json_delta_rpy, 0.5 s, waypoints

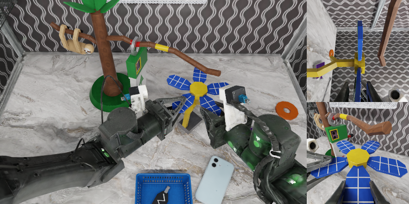R 316 -140 233, 87 42 -25, 43 -90 -1, 36. L 330 -68 232, 63 -78 -1, 2 0 100, 28. Camera 0 4 714, 57 0 -82, 0 -100 1

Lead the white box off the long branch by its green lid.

{"right": {"position": {"x": 4.0, "y": -7.8, "z": 1.3}, "rotation": {"roll": -0.3, "pitch": -0.6, "yaw": -2.4}, "grip": 0.00}, "left": {"position": {"x": -10.2, "y": 52.0, "z": 6.7}, "rotation": {"roll": 11.9, "pitch": -9.8, "yaw": 2.3}, "grip": 0.60}}
